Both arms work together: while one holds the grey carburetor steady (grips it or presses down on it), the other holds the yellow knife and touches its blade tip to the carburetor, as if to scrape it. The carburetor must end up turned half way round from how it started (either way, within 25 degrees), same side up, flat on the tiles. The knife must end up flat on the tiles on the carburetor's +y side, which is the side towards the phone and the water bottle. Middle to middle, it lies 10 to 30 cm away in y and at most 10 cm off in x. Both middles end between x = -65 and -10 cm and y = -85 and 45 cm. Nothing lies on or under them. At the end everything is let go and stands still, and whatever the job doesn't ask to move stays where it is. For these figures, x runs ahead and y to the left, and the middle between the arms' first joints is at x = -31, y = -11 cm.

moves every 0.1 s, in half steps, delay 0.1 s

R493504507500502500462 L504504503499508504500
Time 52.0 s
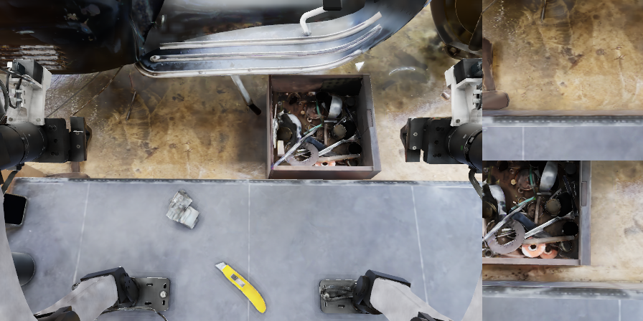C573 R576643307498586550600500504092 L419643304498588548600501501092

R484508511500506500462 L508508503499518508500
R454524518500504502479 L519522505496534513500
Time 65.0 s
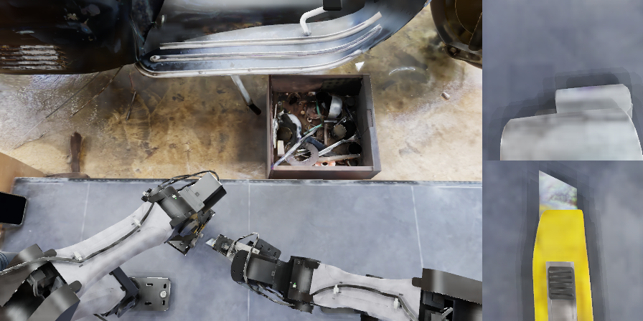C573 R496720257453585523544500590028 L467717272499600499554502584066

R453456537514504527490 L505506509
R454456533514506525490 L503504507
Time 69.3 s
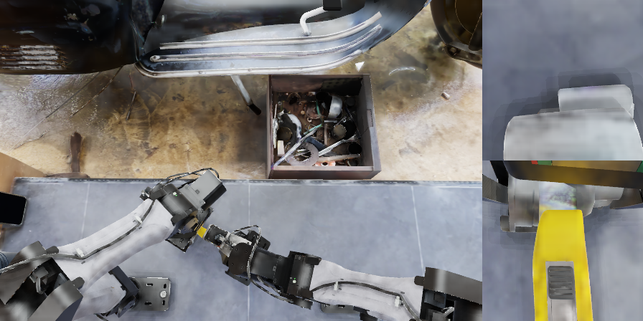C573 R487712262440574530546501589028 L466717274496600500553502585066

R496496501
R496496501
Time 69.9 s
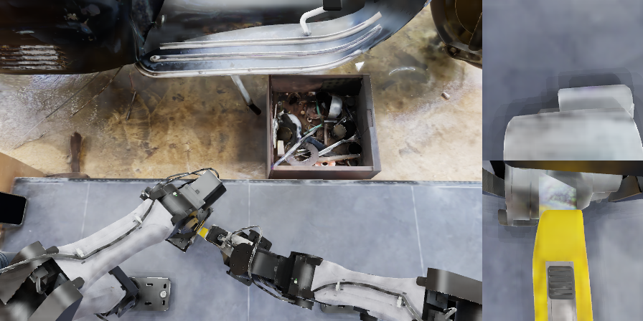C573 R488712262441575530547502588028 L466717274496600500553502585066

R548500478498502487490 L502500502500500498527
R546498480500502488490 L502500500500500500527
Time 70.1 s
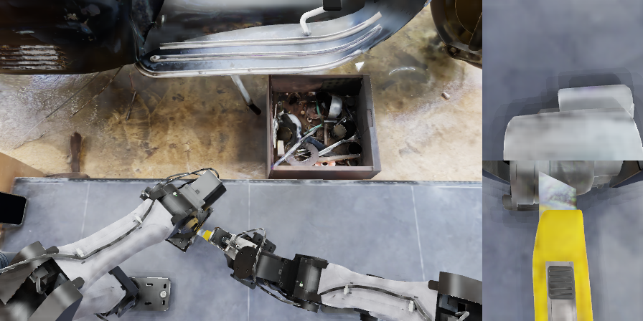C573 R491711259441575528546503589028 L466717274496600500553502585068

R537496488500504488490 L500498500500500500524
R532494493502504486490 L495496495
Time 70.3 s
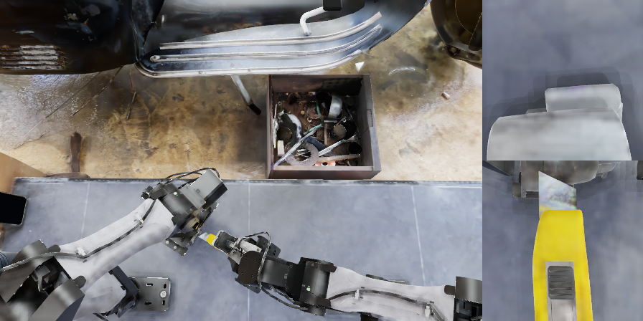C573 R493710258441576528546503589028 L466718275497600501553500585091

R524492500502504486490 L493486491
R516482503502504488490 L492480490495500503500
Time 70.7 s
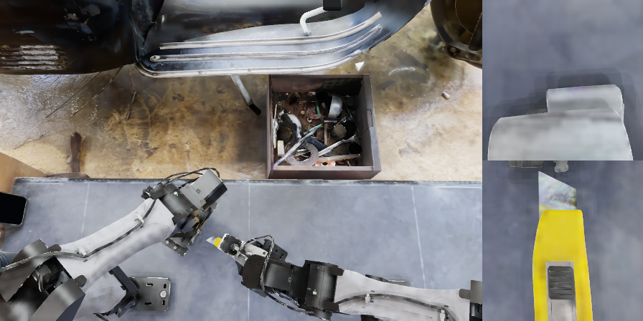C573 R497710257445579527546502589028 L466717275497600500553501585091

R501460506 L481398495500498502500
R501462504503502496490 L470384495500496500500
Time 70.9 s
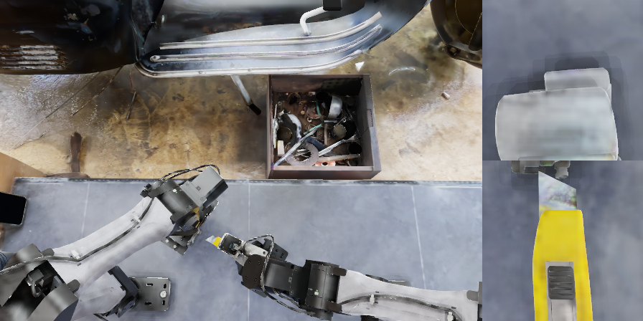C573 R497707257445579527546502589028 L467712276498600501552500585091

R501462504503502494490 L438382506502488498500
R501460504 L414384516505482497500
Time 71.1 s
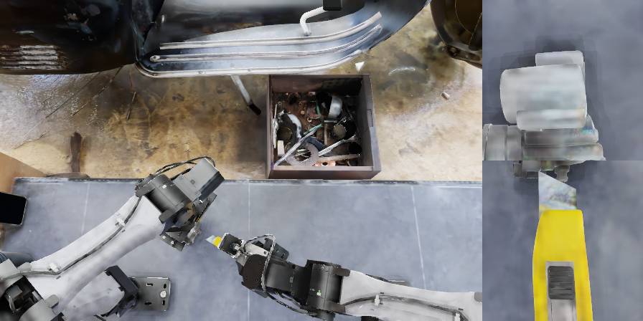C573 R497705257445579527546502589028 L466703278500600504549496587091

R491456507 L392384528509476495500
R482454509 L387384531511476494500
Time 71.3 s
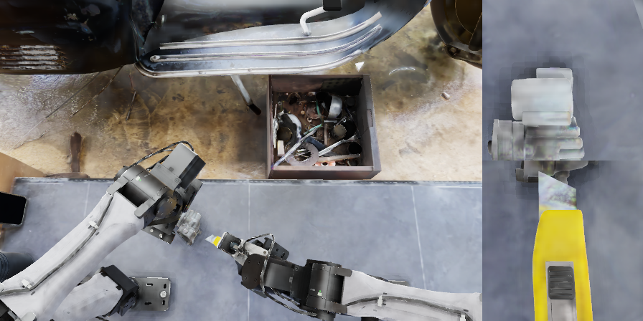C573 R497703257446580527547502588028 L460694282502600508540492591091

R442448518 L384390539516476493500
R410448527 L383394541518476491500
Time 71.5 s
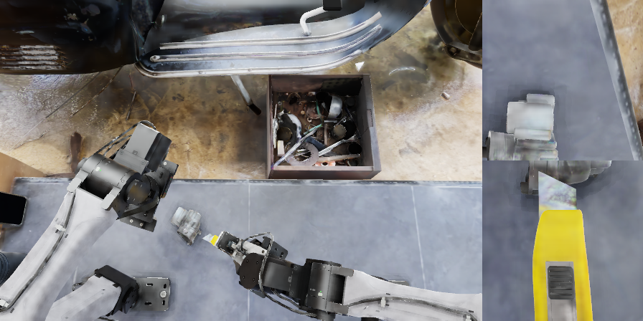C573 R494698257445579527547502588028 L447683289504599515525485596091

R374464537503500494490 L382400547522474490500
R357476542 L383402553526472490500
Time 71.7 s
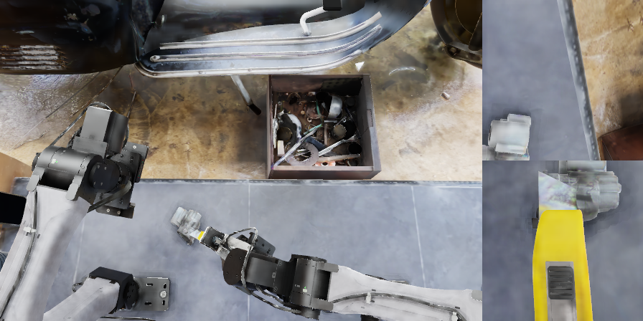C573 R486695259445579527547502588028 L439677293504598520515480597091

R350496543503498494490 L387410557527472495500
R348508545501498496490 L392418560525472496500
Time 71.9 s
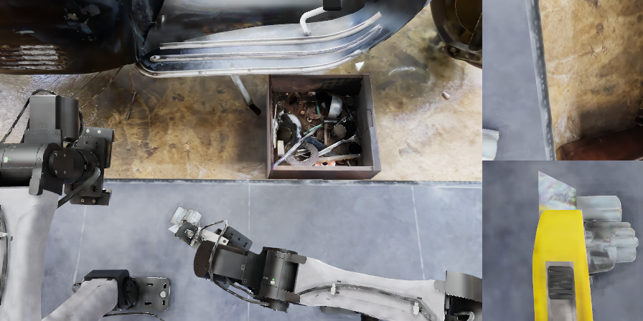C573 R472694262447581527547501588028 L425667299502595531498469595091

R346512546 L420438549519482497500
R344514548 L445450537516488499500
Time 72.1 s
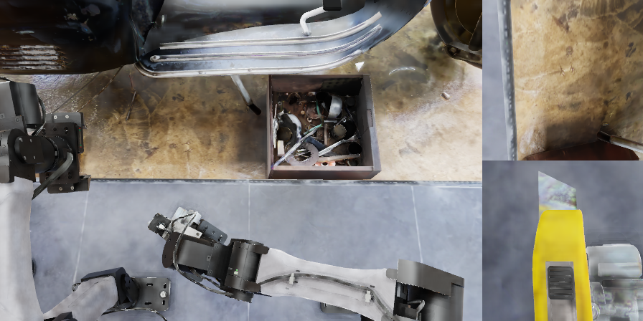C573 R463695265448581527548501588028 L418663303500594534490466593091

R350526543504496501490 L479470519510500500500
R361540539504494501490 L495482507506504501500
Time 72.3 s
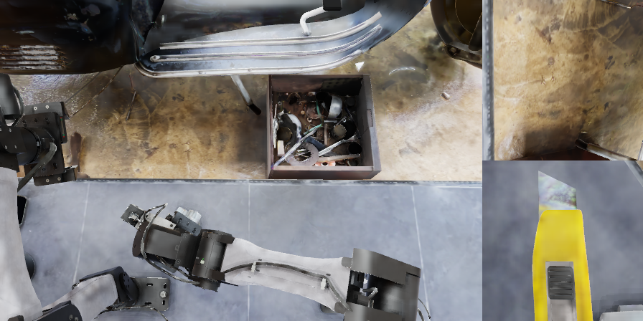C573 R450696268447580528548502588028 L413661305499593537485463592091

R391568534504494499490 L502486502504508501500
R408586529504494499490 L504488503504508501500
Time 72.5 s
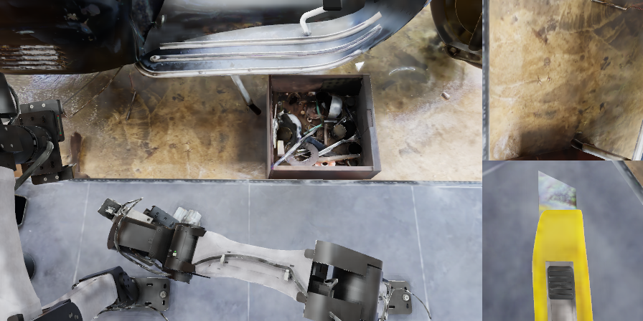C573 R439699271446579528548502588028 L413660305499593538484463591091

R435590523 L502488502504508501500
R450582520 L502488502504508503500
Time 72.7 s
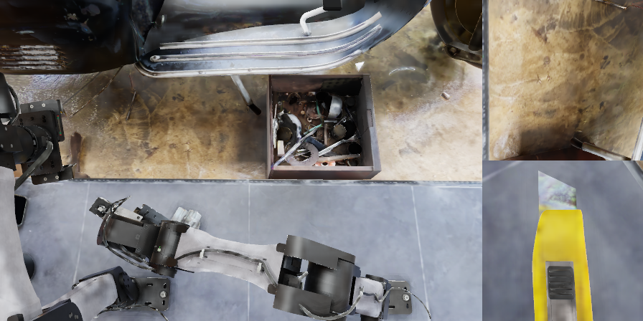C573 R434706272447580528548501588028 L413660306500592538485462591091

R467564515504496503490 L502490500504506503500
R475552514504496503490 L502494500
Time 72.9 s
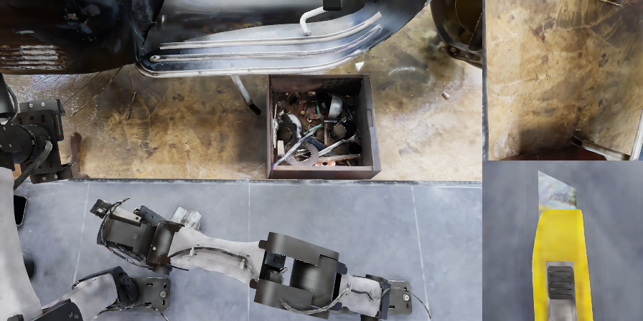C573 R432713272448581527548501588028 L413659306500592539486461591091

R482540511
R490540508502496498490
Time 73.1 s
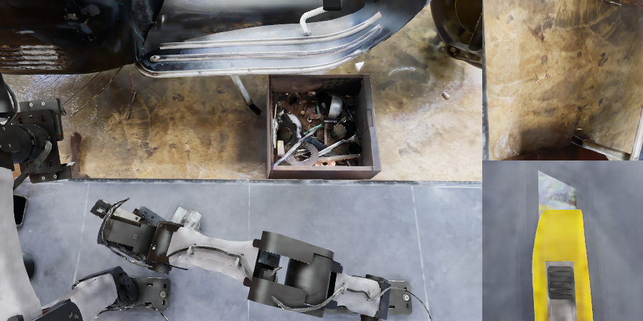C573 R430715273447580528548501588028 L413659306500592539488461591091

R495538507503496496490
R499538506501496494490
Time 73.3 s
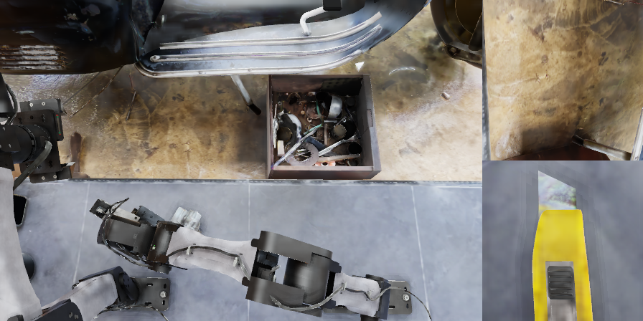C573 R430715273446580528548502588028 L413659306500592539488461591091

R501536506501496492534
R501534506501496492534
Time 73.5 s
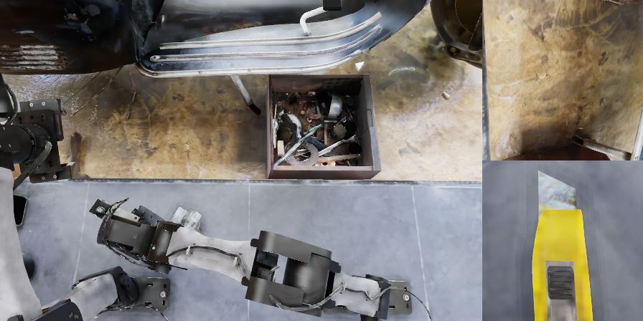C573 R430715273446580528548502588032 L413659306500592539488461591091

R501532506501496492528
R501528506501496492500
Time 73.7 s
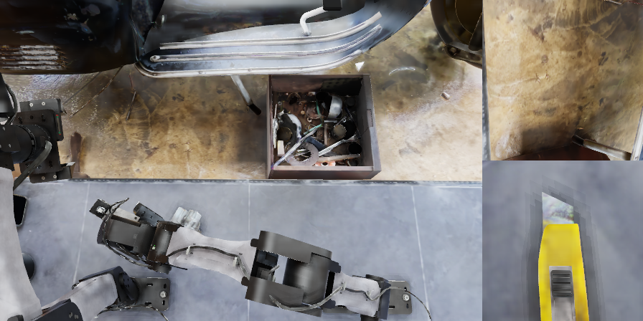C573 R430715273446580528548502588060 L413659306500592539488461591091

R503524507501496492500
R503520507501496492500
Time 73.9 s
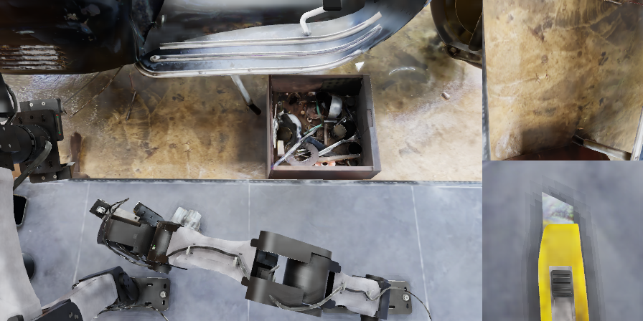C573 R430715273446580528548502588060 L413659306500592539488461591091

R508496503502496490500
R512474502502496490500
R518434499502496490500
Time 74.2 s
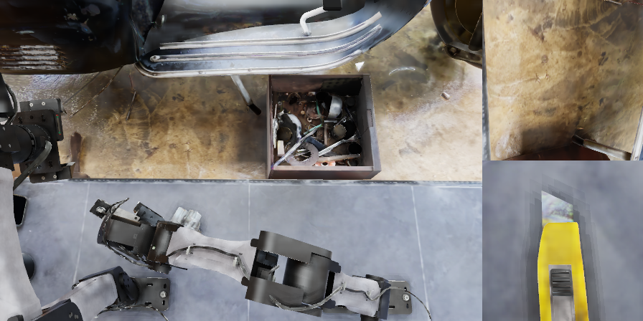C573 R430716273448581527548501588060 L413659306500592539488461591091

R521394496501496494500
R515378496502496500500
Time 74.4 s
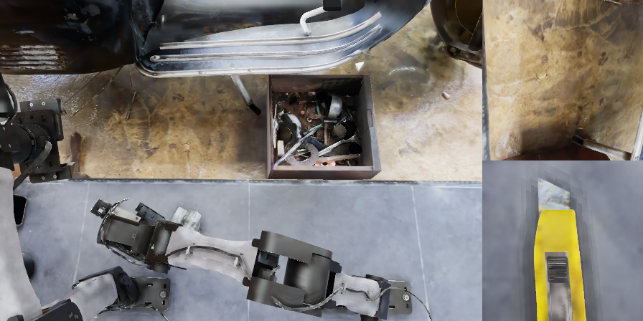C573 R432714273450582527548501588060 L413659306500592539488461591091

R509382495503496505500
R509430497
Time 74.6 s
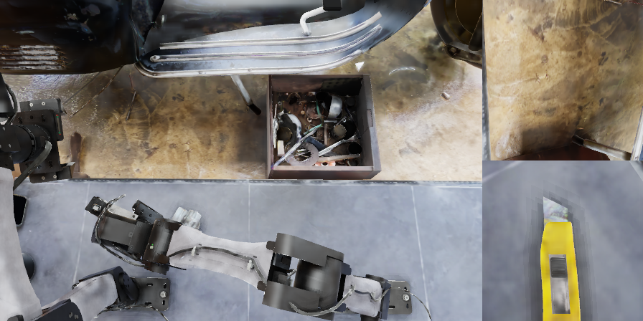C573 R432701273446580528548502588060 L413659306500592539488461591091

R511474496501496494500
R511496498502496490500
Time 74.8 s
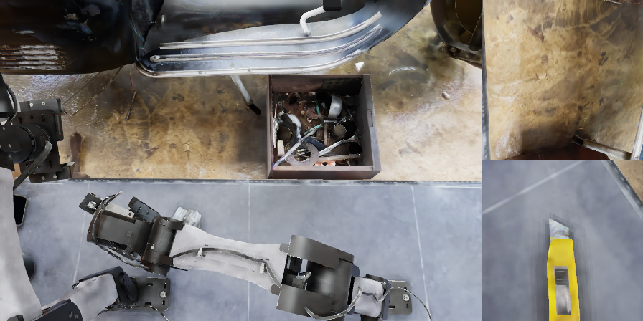C573 R432698273446579528548502588060 L413659306500592539488461591091

R506494499501496492500
R502492500501496494500
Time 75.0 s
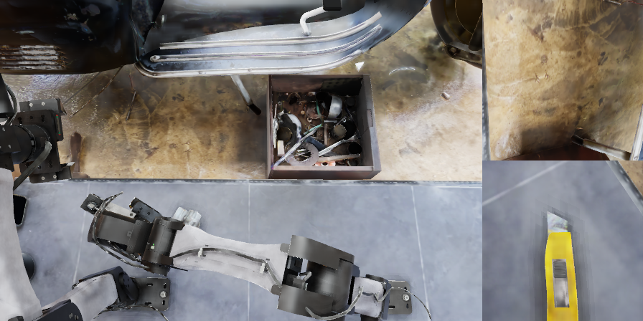C573 R433699272447580527548501588060 L413659306500592539488461591091

R500490500
R500494500
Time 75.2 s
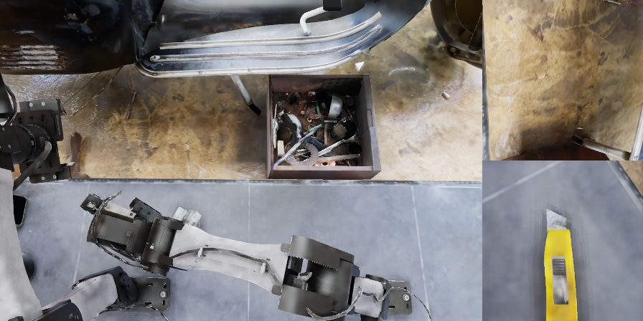C573 R433698272447581527548501588060 L413659306500592539488461591091

hold
R502504498
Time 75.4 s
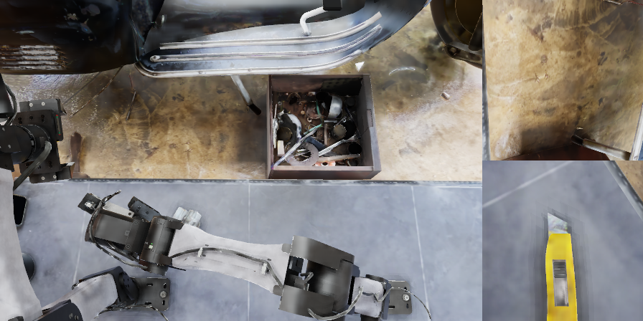C573 R433697272448581527547500588060 L413659306500592539488461591091

R500504500
hold
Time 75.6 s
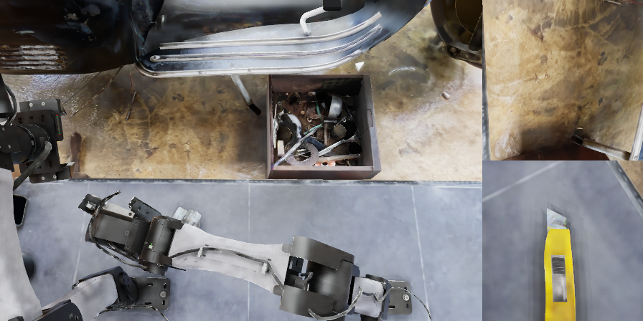C573 R433697272448581527546500589060 L413659306500592539488461591091

R498504502
R498504500
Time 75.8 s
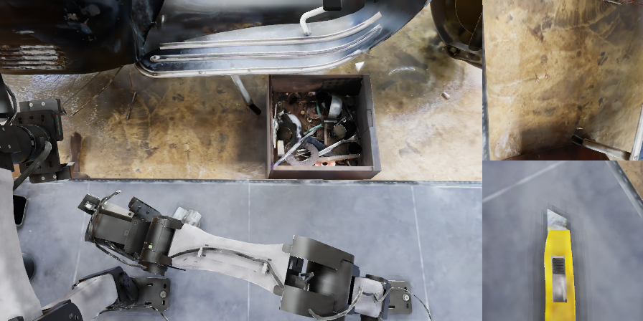C573 R433697272448581527546500589060 L413659306500592539488461591091

R498504500
R500506500
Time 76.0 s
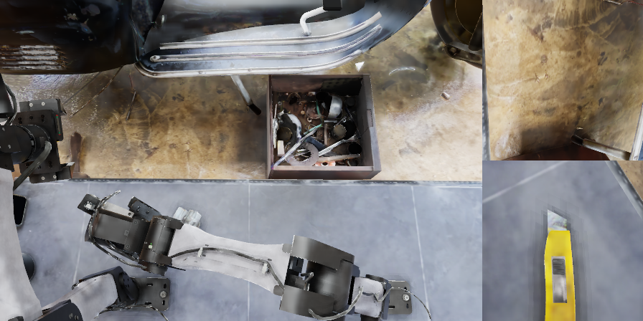C573 R433697272448581527546500589060 L413659306500592539488461591091

R500504500
R500504500
